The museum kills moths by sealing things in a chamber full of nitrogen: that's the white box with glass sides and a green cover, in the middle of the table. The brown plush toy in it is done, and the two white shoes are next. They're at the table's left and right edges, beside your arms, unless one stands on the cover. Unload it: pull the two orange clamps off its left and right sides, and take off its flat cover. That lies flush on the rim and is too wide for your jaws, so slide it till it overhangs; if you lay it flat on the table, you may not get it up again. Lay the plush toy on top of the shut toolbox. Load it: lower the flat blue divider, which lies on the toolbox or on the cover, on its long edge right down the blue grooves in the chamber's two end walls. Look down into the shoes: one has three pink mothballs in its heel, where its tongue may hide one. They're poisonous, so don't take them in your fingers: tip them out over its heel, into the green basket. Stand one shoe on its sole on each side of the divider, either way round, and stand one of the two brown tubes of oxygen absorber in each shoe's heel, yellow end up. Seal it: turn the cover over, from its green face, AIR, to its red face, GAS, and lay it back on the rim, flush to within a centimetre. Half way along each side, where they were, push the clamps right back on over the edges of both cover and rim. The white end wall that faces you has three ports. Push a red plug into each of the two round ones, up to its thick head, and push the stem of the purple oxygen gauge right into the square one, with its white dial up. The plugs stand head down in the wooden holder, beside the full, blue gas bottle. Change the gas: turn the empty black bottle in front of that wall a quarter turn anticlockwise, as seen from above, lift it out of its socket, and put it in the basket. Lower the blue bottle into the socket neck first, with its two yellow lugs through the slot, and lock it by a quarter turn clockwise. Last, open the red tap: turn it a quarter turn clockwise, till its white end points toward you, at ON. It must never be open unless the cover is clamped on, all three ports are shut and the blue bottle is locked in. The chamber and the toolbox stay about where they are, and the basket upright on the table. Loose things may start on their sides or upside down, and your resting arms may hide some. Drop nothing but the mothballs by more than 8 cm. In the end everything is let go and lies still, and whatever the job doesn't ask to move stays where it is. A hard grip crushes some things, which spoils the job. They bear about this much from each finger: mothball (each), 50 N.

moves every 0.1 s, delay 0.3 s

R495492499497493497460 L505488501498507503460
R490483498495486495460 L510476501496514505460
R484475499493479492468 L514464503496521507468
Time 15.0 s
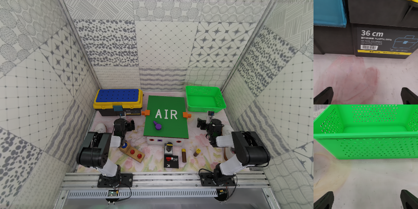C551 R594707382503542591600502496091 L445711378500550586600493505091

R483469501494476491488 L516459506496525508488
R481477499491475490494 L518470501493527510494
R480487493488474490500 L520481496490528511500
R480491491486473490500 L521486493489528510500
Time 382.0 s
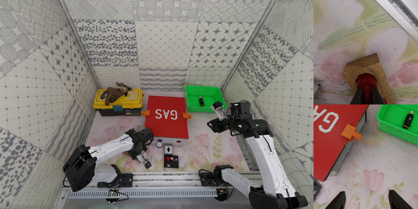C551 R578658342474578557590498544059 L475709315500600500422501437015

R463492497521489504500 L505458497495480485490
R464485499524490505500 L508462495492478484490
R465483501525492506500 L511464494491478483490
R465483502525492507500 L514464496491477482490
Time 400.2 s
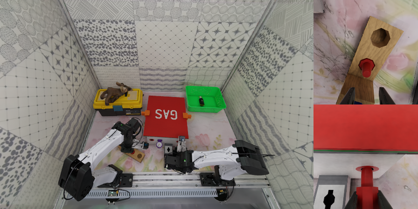C551 R539703326506564576600497496025 L462703321500600501490501401034

hold
R500502500501501502490
R500504499501502503490
R501504500501502503490
R501505502502502502490
R500505502502502502490
R499504502
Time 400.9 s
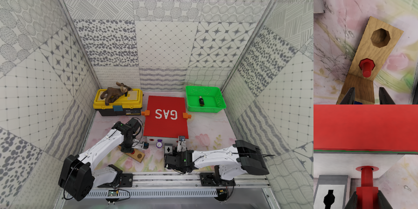C551 R539703326505565576600497495025 L462703322500600501490501401034

R499502502
R499501502
R500500502
R501499501
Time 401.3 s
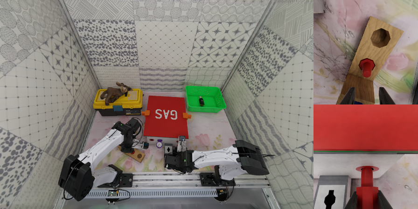C551 R539703326505565576600498495025 L462703322500600501490501401034

R503500501
R504501501
R504502501
R504504501
R503505501
R501506502
R501504503
R502502503
R502502505
R502503506
R502503506
R502503506
R502503506
R502503506
R502503506
R502503506
R502503506
R502502506
R503504503
R503505500501502501490
R503506497501503501490
R503506497501503501490
R502506494
R502506492501501499490
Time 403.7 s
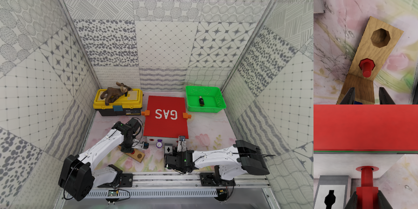C551 R539703326505565576600499494025 L462703322500600501490501401034

R501506493
R500505496
R500505498501500498490
R500505498
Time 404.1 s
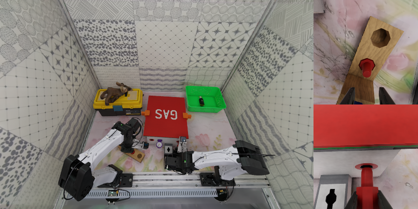C551 R539704324505564576600501493025 L462703322500600501490501401034

R500504498
R500504498
R500504498
R500504499
R500503499
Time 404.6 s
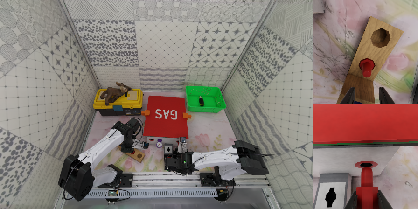C551 R539704324505564577600501493025 L462703322500600501490501401034

R501501500
hold
hold
R501501502499499499490
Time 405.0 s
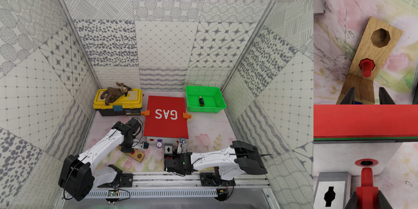C551 R539705324506564577600500493025 L462703322500600501490501401034

R501501504499498498490
R501501505
R501501504
R502501505
R503501505
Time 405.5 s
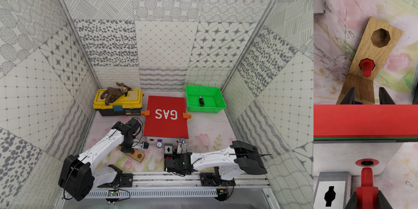C551 R538705324505564577600499494025 L462703322500600501490501401034

R503501505
R503501505
R503501505
R503501505
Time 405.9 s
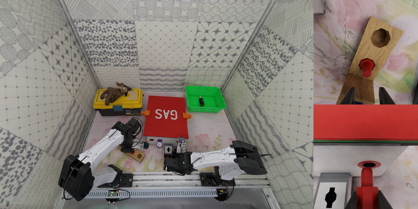C551 R538705325505563577600498495025 L462703322500600501490501401034

R504501505
R504501505
R504501505
R504501505499501501490
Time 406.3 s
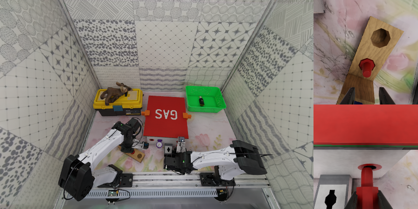C551 R538705326505563577600498495025 L462703322500600501490501401034

R504500505
R500500500500500500490
hold
hold
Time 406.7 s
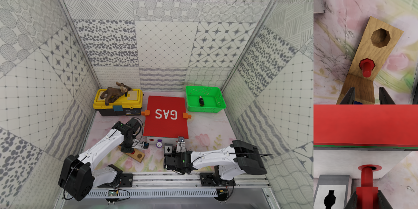C551 R538705326505563577600497496025 L462703322500600501490501401034

hold
R503500501499502501490
R505500500499503502490
R505501501499503502490
R505502501
R503501501
R501500502
R501499502
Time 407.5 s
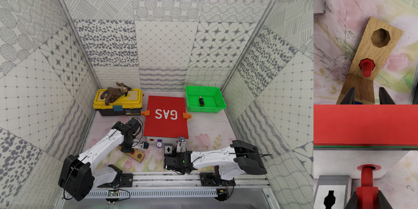C551 R538705326506563577600498495025 L462703322500600501490501401034

R501497502
R502496501
R503496501
R504496501
R504497501
R504499501
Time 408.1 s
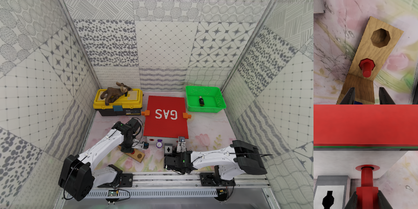C551 R539705326506563577600497494025 L462703322500600501490501401034

R503501501
R502502501
R501503501
R501501502
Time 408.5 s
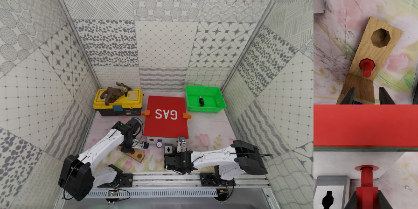C551 R539705326506563577600497494025 L462703322500600501490501401034

R502500503
R502500505
R502500506
R501500505
R501500503
R501500502
R501500502
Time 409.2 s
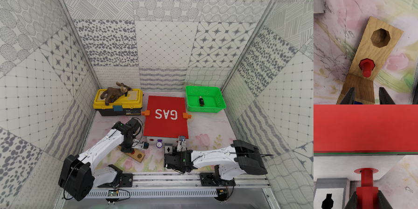C551 R539704327507563577600498493025 L462703322500600501490501401034

R501500502
R501500502
hold
hold
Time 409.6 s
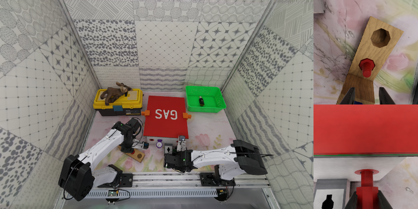C551 R539705327507564577600498493025 L462703322500600501490501401034

hold
hold
hold
R500501501
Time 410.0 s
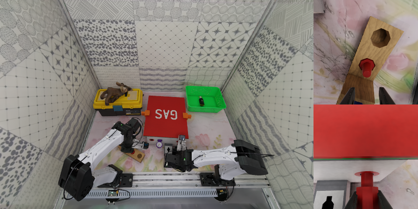C551 R539704328506564577600499493025 L462703322500600501490501401034

R499502502500499500490
R499501505
R499500506
R499500507
R499500508
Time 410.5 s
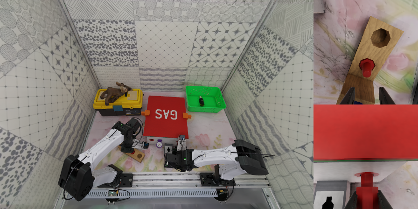C551 R539705328506564577600499493025 L462703322500600501490501401034

R500500507
R501500506
R501499505501500500490
R501498506
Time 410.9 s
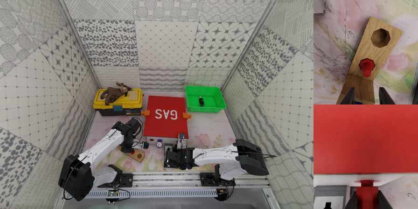C551 R539704331505564576600499494025 L462703322500600501490501401034

R501497506502502500490
R501497506503502500490
R501497505503502500490
R501497505503502500490
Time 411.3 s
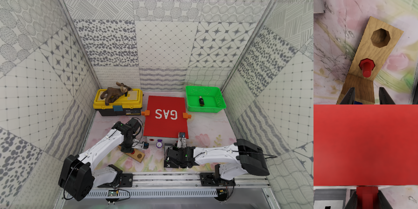C551 R539704332505564576600500494025 L462703322500600501490501401034

R501497505503502500490
R501497505503502500490
R501497505503502500490
R502497505503502500490
R502497505503502499490
R502497504503502499490
R502497504503502499514 L503505502501501500500
R502497504503501499509 L505511504502501499500
R501497505503501499508 L505516503
R498500500 L503521500
R498501498 L502523498499501500500
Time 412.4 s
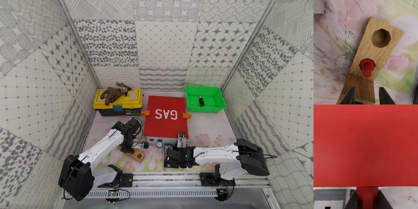C551 R540704333506564577600499493031 L462703322501600502490502401034

R498501497499499500500 L501522499
R498501496 L500522497499501501500
R497501495 L498522494498501501500
R497502494498499500500 L498516494
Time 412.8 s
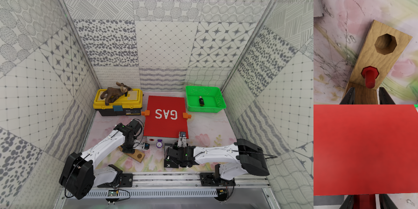C551 R540704333507563578600499492034 L463708323501600502489502401034

R497502493498498500500 L499511496
R496496488497498499500 L499506497
R497491484497498499500 L499506497
R496491484497498499500 L498506495
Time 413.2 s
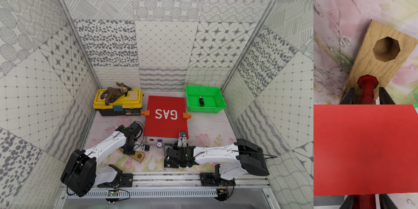C551 R540704333507562578600500491034 L463712322501600501489501401034

R497492483496498500500 L498506495
R499493483495498500500 L498505495
R498492483495498500500 L499502497
R497492484495498501500
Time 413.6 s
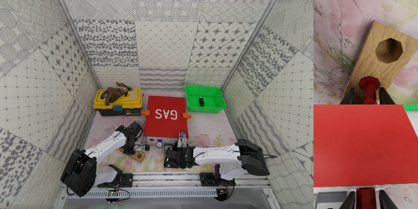C551 R540701332508561579600499491034 L463713322501600502489502401034

R497492485495498502500
R498493485495498502500
R498493485495497501500
R497493486496497501500
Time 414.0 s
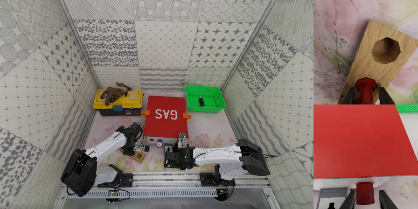C551 R540698330509561579600498491034 L463714321500600501489501401034

R497496487496498502500
R498498489495498502500
R498500489495498502500
R497500490495497502500
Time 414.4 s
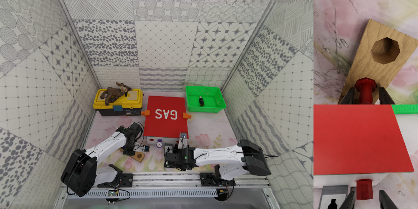C551 R540696328509561579600497491034 L463714321500600501488501401034

R497500490495497502500
R497500491495498502500
R497503492495499501500
R498504495496499500500
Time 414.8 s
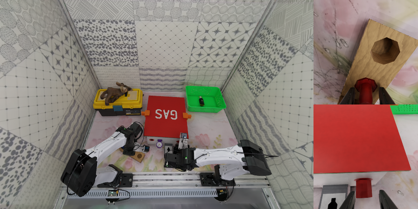C551 R540695328508561579600498492034 L463714321500600501488501401034

R499504497
R500503498
R500502499
hold
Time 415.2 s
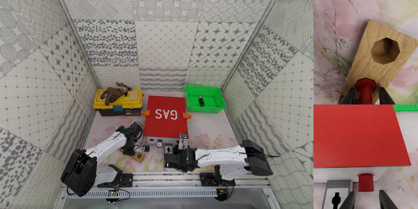C551 R539695326506564577600499493034 L463714321500600501488501401034

hold
L500500500500500500466
L500500500500500500466
L500500500500500500486
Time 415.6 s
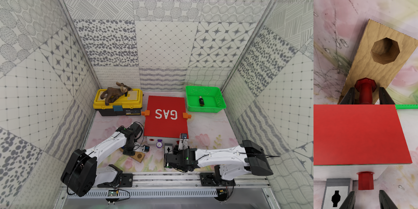C551 R539695326506564576600499493034 L463714321500600501488501401034

L500500500500500500486
L500500500500500500486
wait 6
R494478504505494500524 L500486500
R487456507510488500524 L500472500
R482441510514483501513 L504453504500497498490
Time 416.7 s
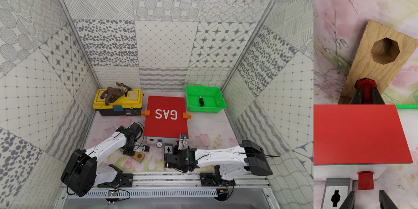C551 R539695326506564576600499493034 L463714321500600500488500401015

R480433513517481502500 L507441507500494495490
R484446513517482501500 L510442510500492493490
R486459512516484499500 L512449510499490491490
R487467511515486499500 L511455509497489491490
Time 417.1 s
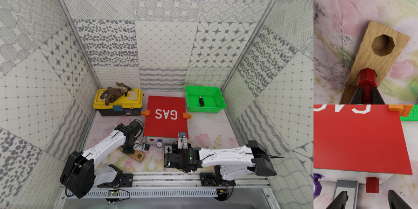C551 R535684327495558581600500507058 L464703323502600501488502401015

R492479509511490499500 L508470506496490493490
R492481510510490500500 L511471509496490492490
R492481510511490501500 L515470512496489491490
R492479512512489502500 L519462518498487488490
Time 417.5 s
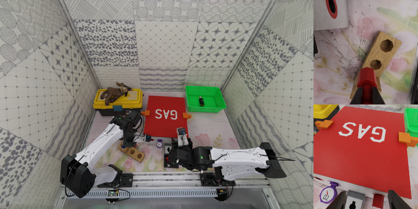C551 R531674329482548586597496523058 L468689327511599503495504400015

R492481510509491503500 L516470516499489490490
R490480510509490504500 L516471515498488489490
R488481509509488504500 L518470516497488489490
R488483509510486504500 L522465521497487487490
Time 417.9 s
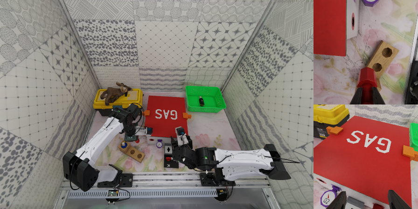C551 R530672331475541588595492531058 L472681330518598502503501400015

R487480509511484505500 L525463524497486485490
R485478509512482506500 L525463524496485484490
R485478508512483506500 L523467522496486485490
R484477508514481507500 L525468523495486483490
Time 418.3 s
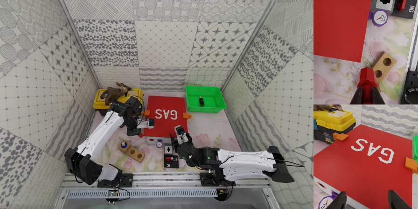C551 R528669334466534588591487540058 L478670336530596503513498401015

R483476507515480507500 L527468524495486482490
R485477506514482507500 L525472522495487484490
R483473505515480507500 L528474525495487482490
R483472505517477508500 L531475527494486480490
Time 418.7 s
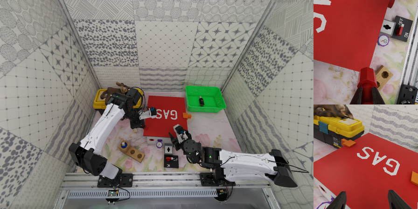C551 R526668337454526585584482551058 L485661342542591503524491403015

R487475503514481507500 L525480524496489483490
R486476501515480507500 L529492528496489482490
R485475500517479507500 L532501529496489481490
R488478501515481507500 L530505529497490482490
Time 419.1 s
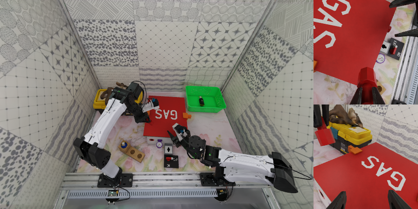C551 R524667340444520580577477559058 L492657346553585502532482407015

R487481502517480506500 L522503524499493487490
R484479501519476506500 L515496520502495490490
R484480504521474506500 L510493515503497493490
R483480504522473505500 L507495512502498495490
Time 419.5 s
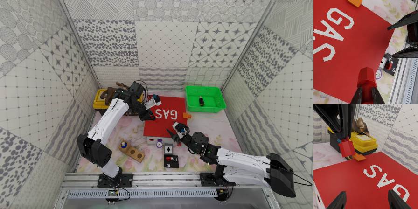C551 R522666343432511572567471568058 L499659351564577502538471412015

R483478501521475506500 L505496510502499496490
R484476498518479507500 L504496510502499496490
R487472497516484508500 L504497509502499497490
R490468498515487508500 L503498507
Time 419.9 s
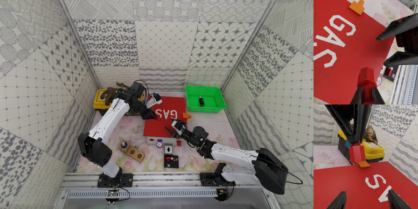C551 R518669349420506560554463576058 L500658353567575504538470413015

R492469500514490508500 L501499505
R494472502513492507500 L500499502
R495477503512492506500 L499498501
R496478504511493506500 L499498500
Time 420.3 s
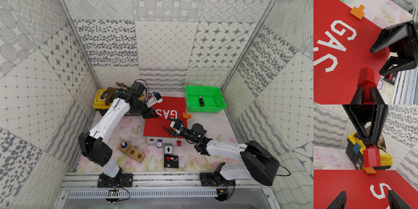C551 R515668350414501550546460579058 L502658355568573505538470412015

R497477502510494506500 L499498500
R498477499509495505500
R500477497509496505500
R501478498508497505500
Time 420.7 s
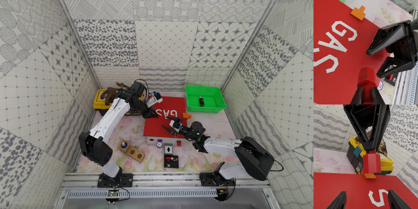C551 R513668352412499547543458580058 L502658355568573505538470412015

R502479498508497505500
R502479499508498505500
R501481499507498505500
R500486498505499503500
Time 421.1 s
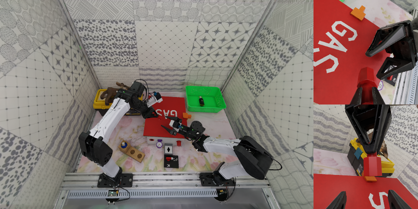C551 R513667352411497545542457580058 L502658355569573505538470412015

R500491498503499502500
R501497499
hold
hold
